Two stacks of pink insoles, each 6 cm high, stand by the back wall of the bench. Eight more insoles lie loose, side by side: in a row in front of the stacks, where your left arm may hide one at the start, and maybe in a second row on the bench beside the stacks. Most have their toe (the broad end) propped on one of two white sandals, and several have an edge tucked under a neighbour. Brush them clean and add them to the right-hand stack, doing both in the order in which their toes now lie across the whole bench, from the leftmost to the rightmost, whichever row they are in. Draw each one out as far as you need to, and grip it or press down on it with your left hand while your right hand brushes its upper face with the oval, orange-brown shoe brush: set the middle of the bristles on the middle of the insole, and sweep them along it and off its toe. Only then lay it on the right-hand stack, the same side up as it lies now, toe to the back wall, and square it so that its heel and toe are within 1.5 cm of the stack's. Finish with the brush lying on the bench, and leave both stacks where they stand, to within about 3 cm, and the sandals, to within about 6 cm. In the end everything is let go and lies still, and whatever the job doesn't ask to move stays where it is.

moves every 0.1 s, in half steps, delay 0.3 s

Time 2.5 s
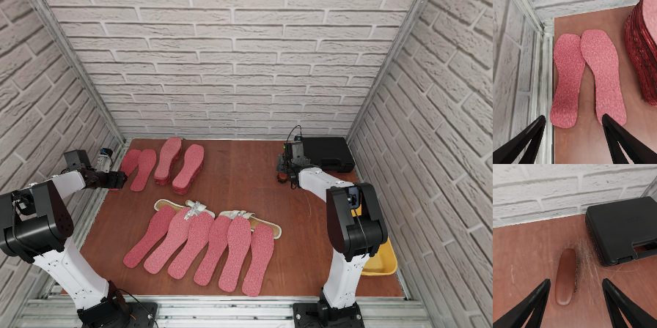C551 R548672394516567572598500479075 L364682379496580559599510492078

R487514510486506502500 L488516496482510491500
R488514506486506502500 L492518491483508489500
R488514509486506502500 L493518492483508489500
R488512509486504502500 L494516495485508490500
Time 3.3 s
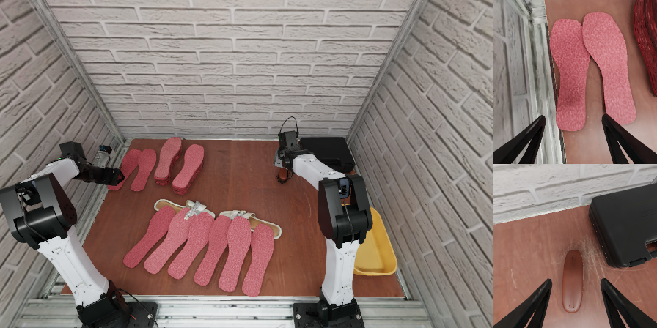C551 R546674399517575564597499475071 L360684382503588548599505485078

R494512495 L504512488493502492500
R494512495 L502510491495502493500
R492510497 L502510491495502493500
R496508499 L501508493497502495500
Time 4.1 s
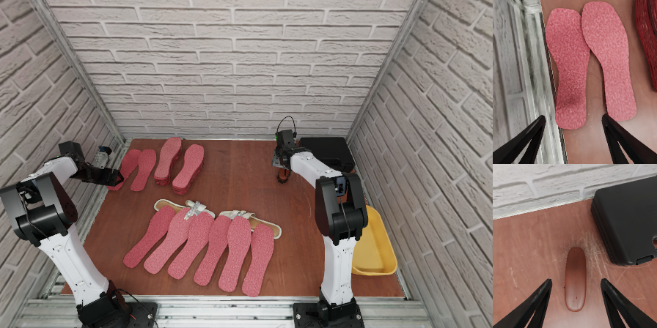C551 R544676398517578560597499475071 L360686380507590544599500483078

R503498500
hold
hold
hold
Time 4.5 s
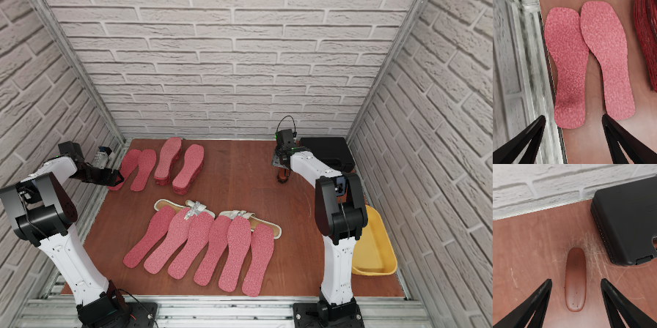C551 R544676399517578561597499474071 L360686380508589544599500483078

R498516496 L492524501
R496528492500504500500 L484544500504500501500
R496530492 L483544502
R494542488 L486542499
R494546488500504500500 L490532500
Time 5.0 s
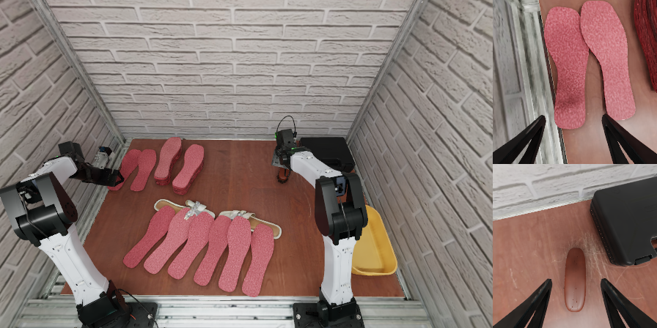C551 R544676399518577561596498474071 L360688381508589544598500482078

R497538490 L496522502
R497536495 L497522500
R498530499 L498522499
R498530499 L498524496
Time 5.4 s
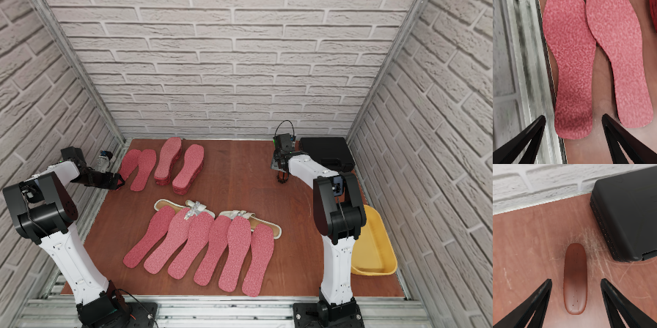C551 R544681397519578560596498472071 L358693381508589545599500483078

R498532499 L499524494
R498530499 L499522494
R500528497 L499518494
R498528496 L499514494
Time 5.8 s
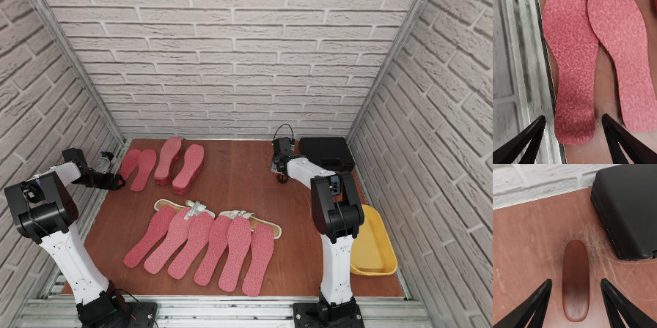C551 R544684397520578560596498471071 L358694381508589546598501483078

R499526494 L499512494
R498522496 L501512493
R499518494 L499510494
R499514494 L499506494
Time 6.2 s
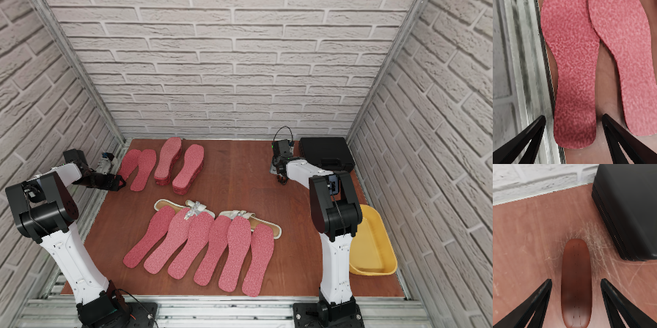C551 R544687397520577560596498471071 L358696381507588546598501483078

R499512494 L499506494
R499512494 L499506494
R499512494 L499506494
R499510494 L499506494
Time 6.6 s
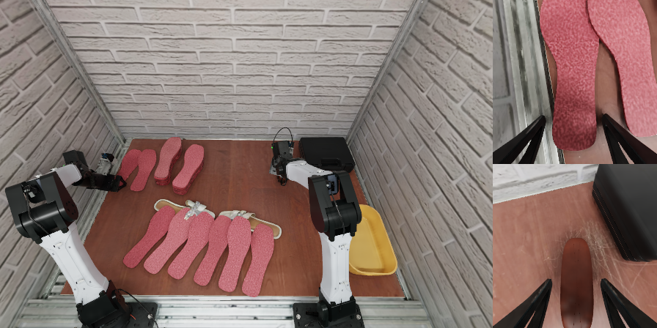C551 R544688397520577560596498471071 L358696381509588547598500482078

R498506496 L499506494
L499506494
L499506494
L499506494
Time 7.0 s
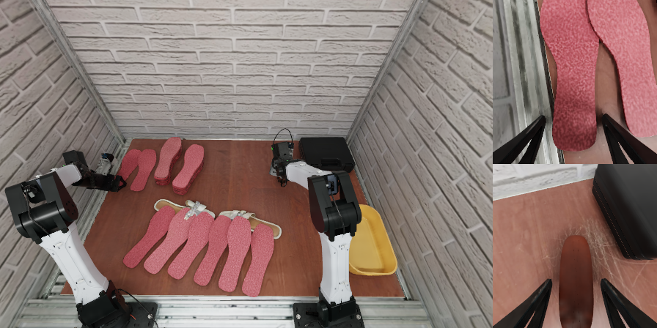C551 R544689397520577560596498471071 L358696381509588547598500482078

L499506494
L499506494
R501506498 L499508492
R500508500 L499510492
R500508500500500500460 L499510492496500502468
R502504501500500500460 L500508490494500501468
R502500501500500500477 L497508490495500503483
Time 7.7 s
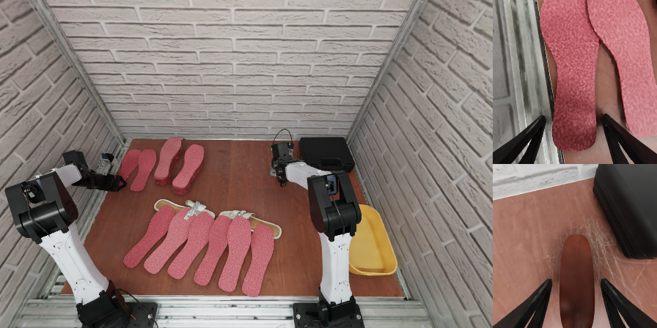C551 R543689396520577560596498471071 L358696381509587548598500482078

R502500501500500500486 L495508491493498505490
R500500500500500500486 L495508491493498505490
R500500500500500500486 L495508491493498505490
R504480498500496500490 L493502492493484505490
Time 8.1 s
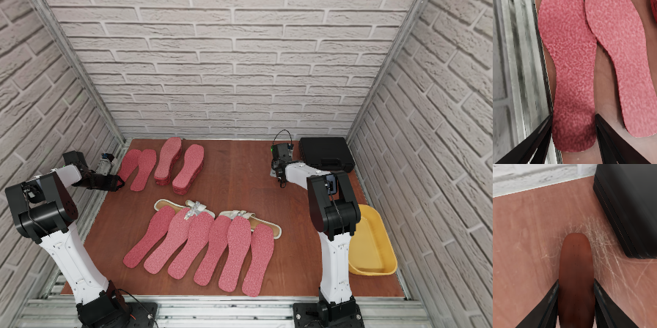C551 R543690396520577560596498471043 L359696382510587548598498482057

R507462495499492502490 L492496494495470503490
R509460492499476502490 L491484495493462505490
R506460489499462502490 L485474496493458505490
R508460486500450503490 L485450496495466503490
R506460492503444502490 L484426495496474505490
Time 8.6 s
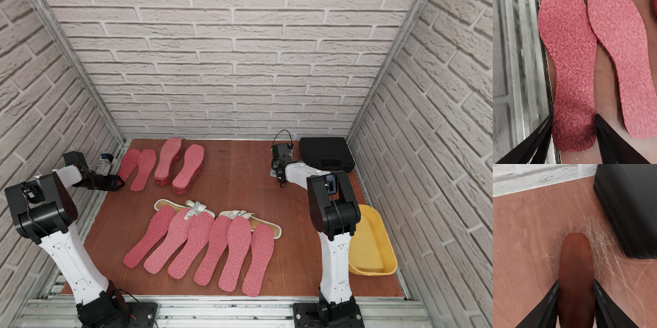C551 R543690396518578560596497474043 L359696381507587549599498488056

R505462494503442502490 L488404496499482502490
R498462496505444504490 L487390500500488503490
R492462497505452504490 L491392508506492502490
R489464494505458504490 L494394511510494503490
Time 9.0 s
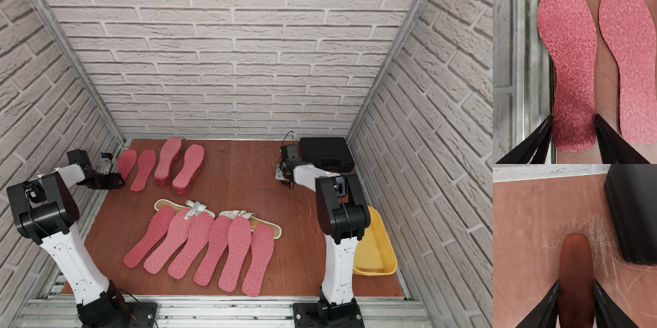C551 R546690393505580560600498494043 L358694380501590544600499499056

R488464496505462504490 L497400510512496501490
R489464494505466504490 L496404512512496501490
R492464494505470504490 L495406516513496503490
R493464492505474504490 L495408516513496503490
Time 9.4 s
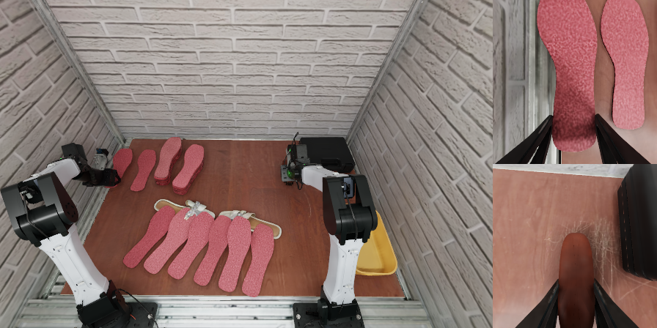C551 R547690393495580560599498512043 L358688379500591542600499501056

R493464492503476505490 L493410515515496504490
R496470489503474505490 L495416516515498504490
R500474487503468505490 L495420516515498504490
R500476487503468505490 L494424518515498504490
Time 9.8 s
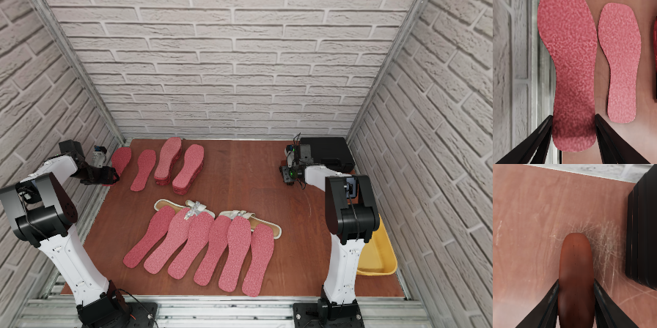C551 R547690393488580559597498522043 L358684379500591541600499502056

R497476488502474504490 L494426518516498505490
R493474489502482504490 L492428519516498505490
R490474490502486504490 L492428519516498505490
R492474491502490504490 L494434518515498504490
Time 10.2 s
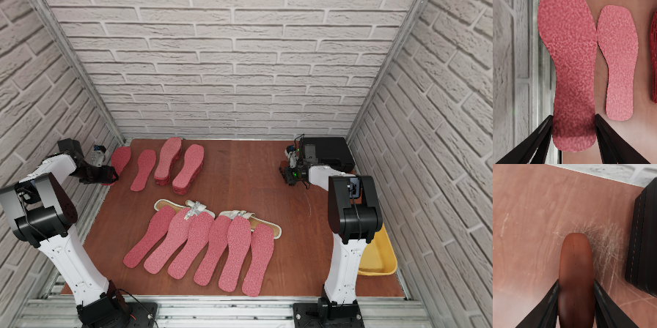C551 R548690392482580558595498532043 L358683379501592540600499502056

R493474492501492506490 L496454512512498501490
R496476492502494504490 L499484504
R500476497 L503508500
R502478504 L503514500
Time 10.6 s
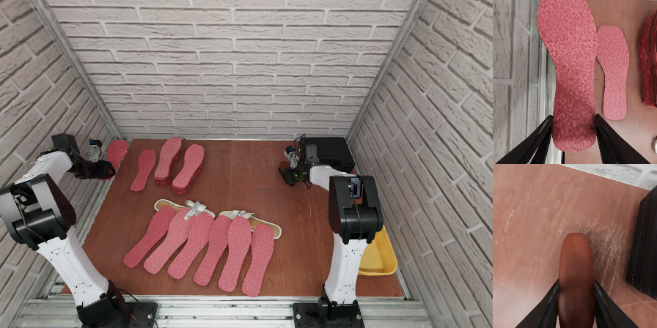C551 R547690391479580556593499536043 L357674381497588547600502503056

R501482511507500501490 L503514500
R500488510 L501514498
R501492508 L501512498
R501494508 L501514498
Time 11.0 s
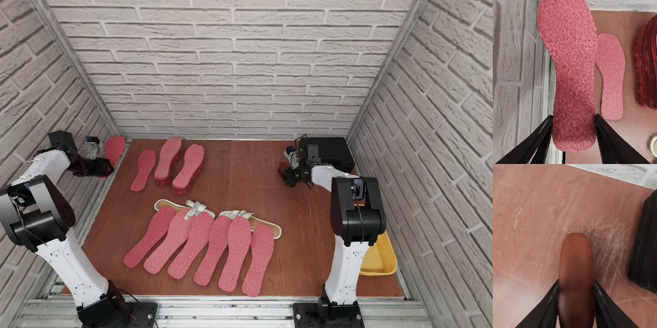C551 R547688389477580555593501538043 L357673381497588548600501503056

R501494508 L501514498
R499494507 L501514498
R501496506 L501514498
L501512498
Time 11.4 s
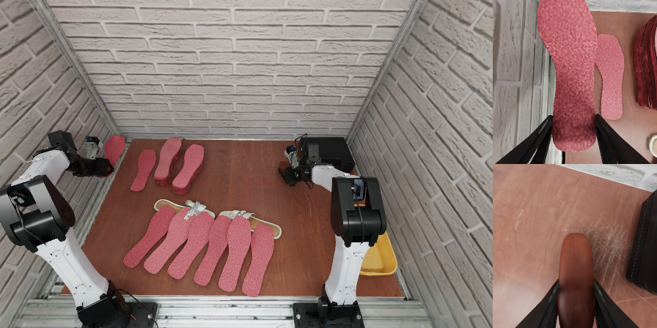C551 R547687390477579556592500538043 L357673381498588548600501503056

L501510498
L500506500
hold
hold
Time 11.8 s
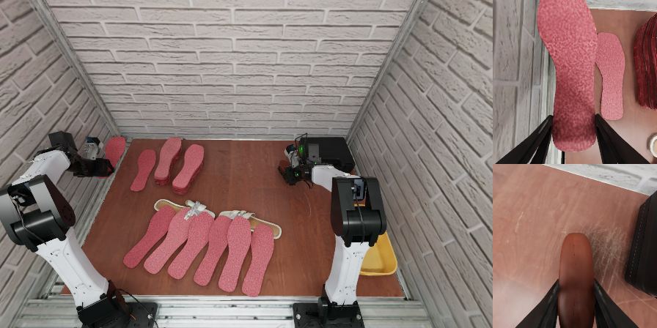C551 R547687390477579557592500538043 L357674381498588547600500503056

hold
hold
hold
L530496498503508500490
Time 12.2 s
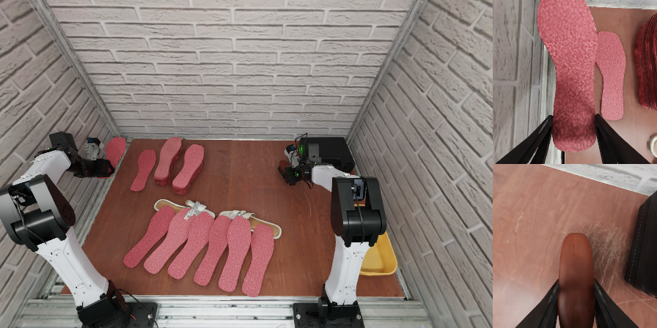C551 R547687391477579557592500538043 L357674381499588547600500503056

L557492496506516499490
L582486496508522499490
L593460502516528502490
L596434514525530504490
L590426515528530504490
L586434514526528503490
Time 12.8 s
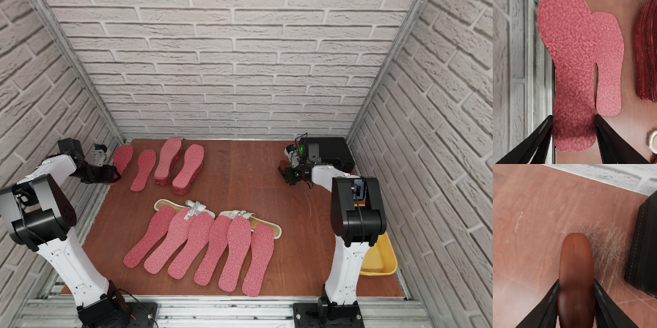C551 R547687391477579557593500538043 L366681377505590542600496497056

L588446508523528503490
L592456506520530503490
L593456505519530502490
L591454508519532502490
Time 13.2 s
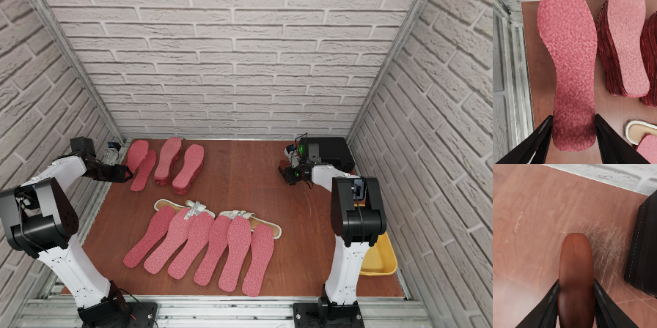C551 R547687391477579557593500538043 L380676378512587548598496483056

L589454506516532502490
L592458503514534501490
L594462500513534503490
L595466496512534501490
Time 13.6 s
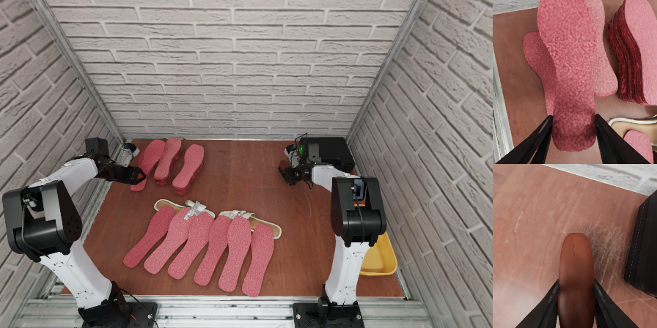C551 R547687391477579557593500538043 L394676378520585548595496469056

L593466495512534501490
L592464493510534500490
L593464492510532500490
L594466490508532499490
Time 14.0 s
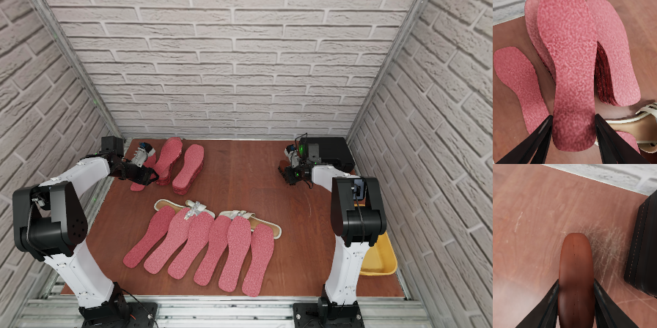C551 R547687391477579557593500538043 L408675378527585545589496454056

L594466490508534499490
L593466492508534499490
L592466493508534499490
L594468497508534499490
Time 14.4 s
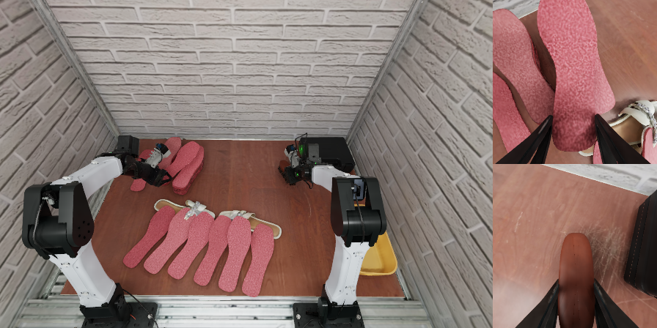C551 R547687391477579557593500538043 L422675377535584541580496440056

L594476497507534498490
L593486495504532498490
L593494492500532500490
L593496492500530500490
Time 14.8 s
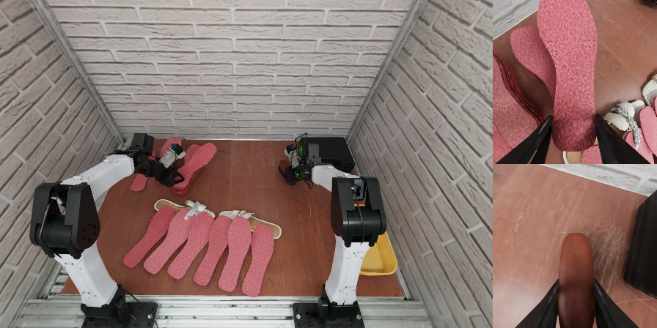C551 R547687391477579557593500538043 L434672376540583538571498429056

L593494492500530500490
L591494491500530500490
L591494491500532500490
L590496489498532499490
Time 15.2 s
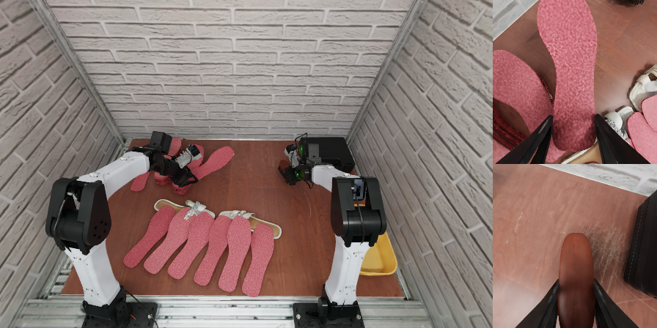C551 R547687391477579557593499538043 L450673376546584530558498418056

L591500488497532500490
L585512486497534500490
L584524484496538502490
L568542482495528503490
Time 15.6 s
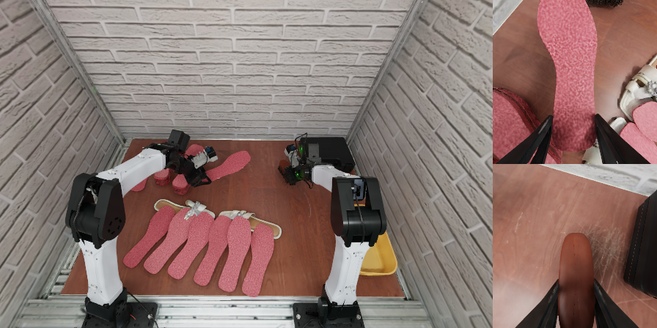C551 R547687391477579557593499538043 L464674376549584523545498411056

L556556483495518506490
L536566483497510508490
L523572493499506507490
L512564501502504507490
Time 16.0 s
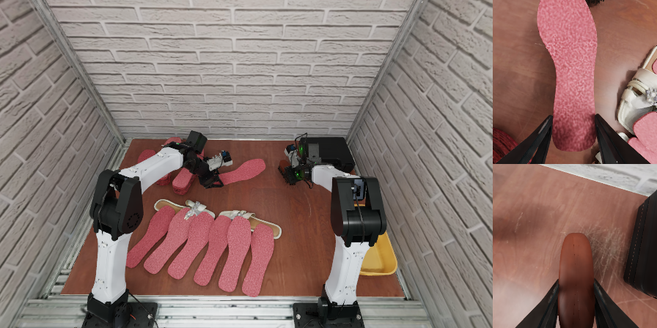C551 R547687391477579557593499538043 L476682374550586513532496405056

L505556504503502505490
R482482501 L502540504
R462464503 L502528504506502502490
R444456500 L503516505506502502490
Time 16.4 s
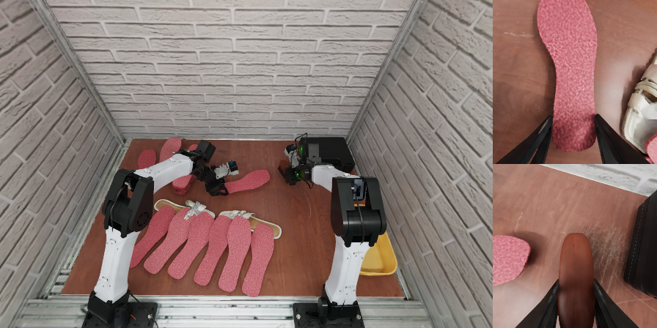C551 R547687391477579557593499538043 L479691373549587510530494405056

R425456492 L503512502
R420474478 L503508500
R425492472 L501508498
R431504468496506502490 L501508496
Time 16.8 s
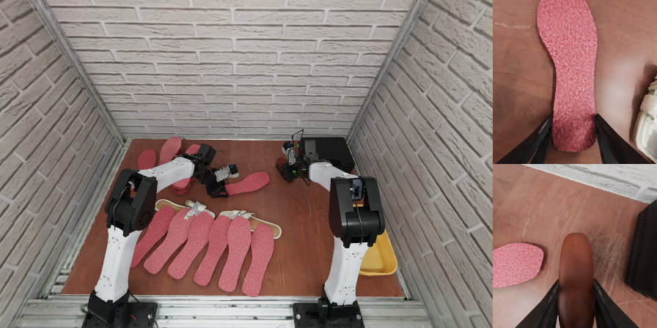C551 R542683392477578558592499538043 L479694373549587511530495405056

R432514464494506501490 L501508496
R431518461494508501490 L500508497
R430518463497508500490 L498504499
R430514466498508499490
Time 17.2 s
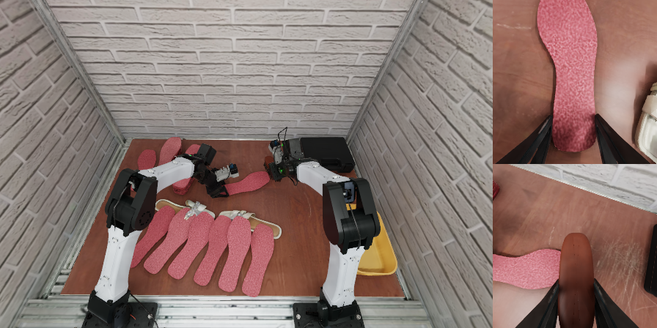C551 R527679388476578558592499540043 L479695374548587512530496405056

R432510470500508500490
R459508481502508501490 L501502498
R465510483502508501490
R470514486502508501490
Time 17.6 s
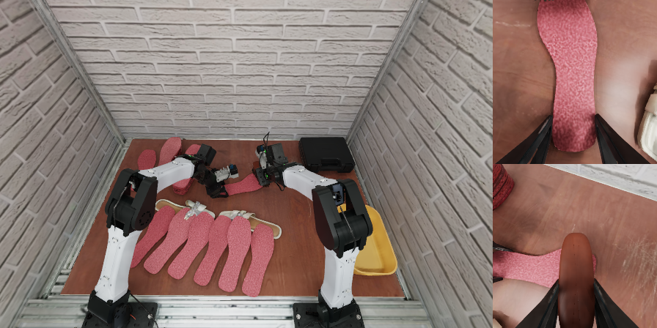C551 R515681383476579556591500541043 L478695374548587512530497405056

R468518482501508498490
R472520483
R477528484 L502502497
R487532487 L502502497
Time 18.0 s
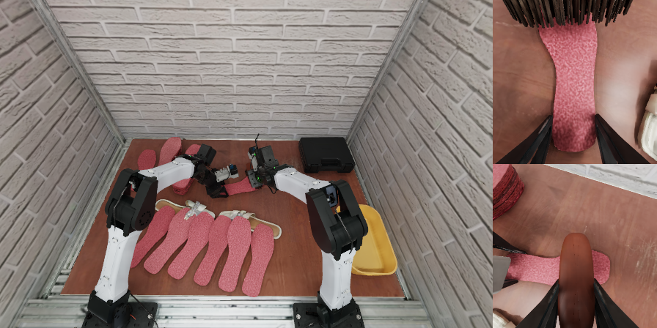C551 R509680381476579557592500539043 L478695374548587512530497404056

R490538490
R490542487
R488544486
R490550484495504496490
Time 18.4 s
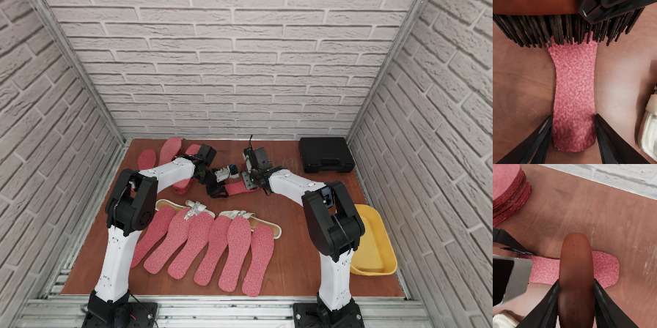C551 R504680380476578558592500539043 L479695374547587512529498404056

R491554485495504496490
R493554487495502496490
R497554488492502497490
R501550488494502495490
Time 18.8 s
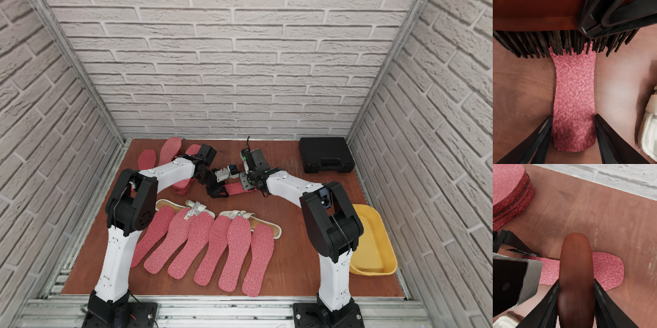C551 R501680379475577559592500539043 L479695374547587512529498404056

R503548490494504495490
R503546490494504495490
R503546490494502495490
R501542488494502498490
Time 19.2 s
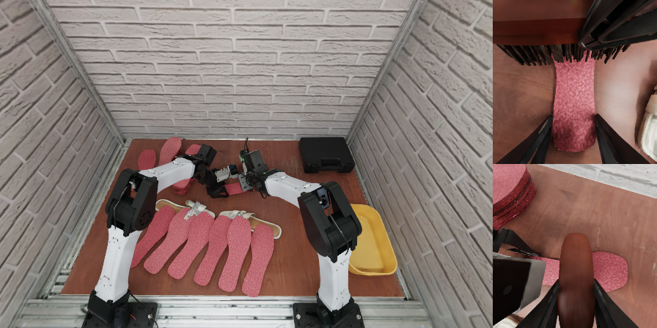C551 R501681378475577559592500539043 L479695374547587512529498404056

R502526491
R501508498
R499494504
R499494504
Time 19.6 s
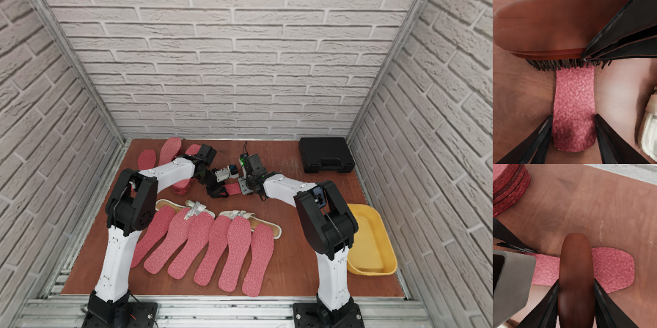C551 R501686377477579557593499538043 L479695374547587512529498404056

R499496502
hold
hold
R497504498
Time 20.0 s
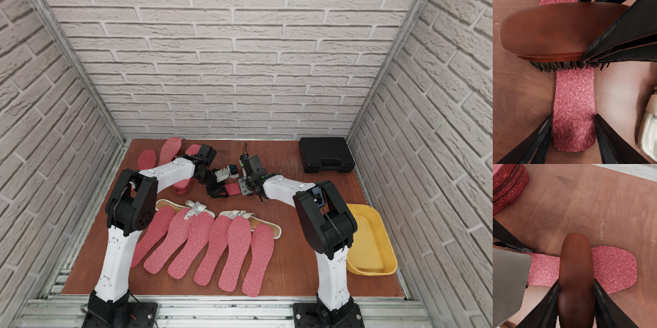C551 R501687377477579557593500537043 L479695374547587512529498404056

R494510495
R491514495
R491518493
R494524495
R498528496
R500524497
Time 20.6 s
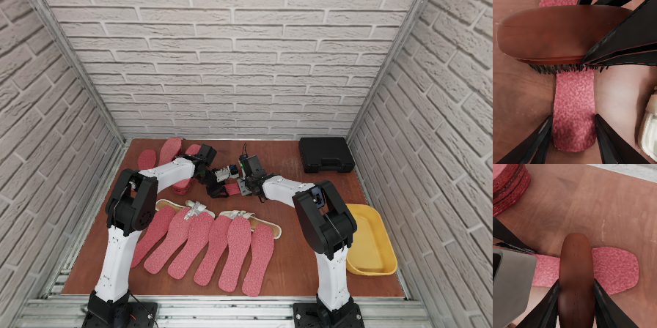C551 R500687377477578558593500538043 L479695374547587512529498404056

R502518497
R502518494
R502518494
R503518492
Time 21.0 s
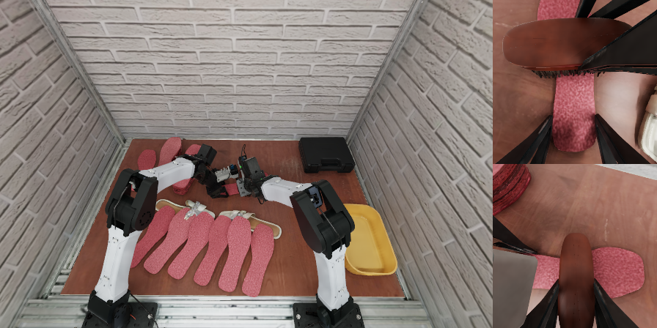C551 R499688377476578559593500537043 L479695374547587512529498404056

R503518492
R503518492
R503518492495500496490
R503518492495500496490
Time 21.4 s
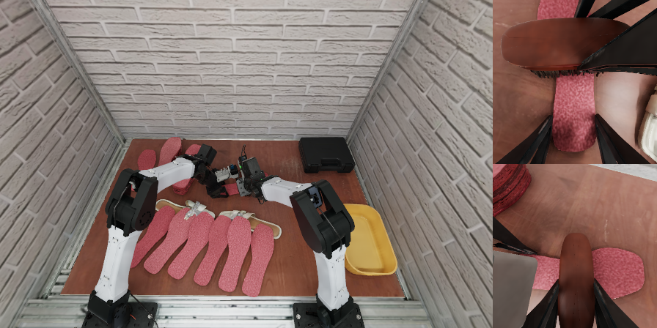C551 R499688377476577559593500537043 L479695374547587513529498404056

R503516492495500496490
R503514492
R503514492
R503512492
